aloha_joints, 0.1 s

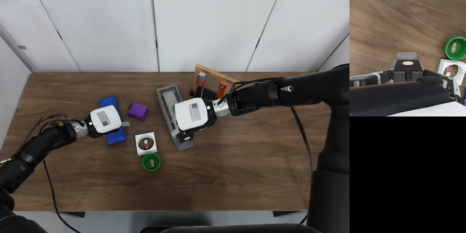R joints -97 -35 129 -1 -18 -17 -33, 379 -17 143, -8 -1 -100, -29 96 2, 49, tips -49 123 171, -45 188 168, -39 123 101, -55 122 97, -76 121 92. L joints -36 58 -52 9 54 -26 4, 442 252 41, 16 5 -99, 28 -96 0, 85, tips 33 103 180, 32 208 174, 27 120 107, 46 120 106, 66 124 106. Camera 71 40 828, 47 -2 -88, -4 -100 0
[-0.629, 1.011, -0.905, 0.160, 0.944, -0.453, 0.069, 0.89, 0.033, 0.103, 0.180, 0.032, 0.208, 0.174, 0.027, 0.120, 0.107, 0.046, 0.120, 0.106, 0.066, 0.124, 0.106, -1.698, -0.602, 2.247, -0.010, -0.322, -0.292, -0.572, 0.51, -0.049, 0.123, 0.171, -0.045, 0.188, 0.168, -0.039, 0.123, 0.101, -0.055, 0.122, 0.097, -0.076, 0.121, 0.092]

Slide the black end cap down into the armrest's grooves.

[-0.629, 1.011, -0.905, 0.160, 0.944, -0.453, 0.069, 0.97, 0.033, 0.104, 0.180, 0.032, 0.207, 0.174, 0.027, 0.120, 0.107, 0.046, 0.120, 0.106, 0.066, 0.124, 0.106, -1.695, -0.580, 2.286, -0.004, -0.322, -0.269, -0.594, 0.00, -0.049, 0.122, 0.171, -0.045, 0.188, 0.168, -0.039, 0.123, 0.101, -0.055, 0.122, 0.097, -0.076, 0.121, 0.092]
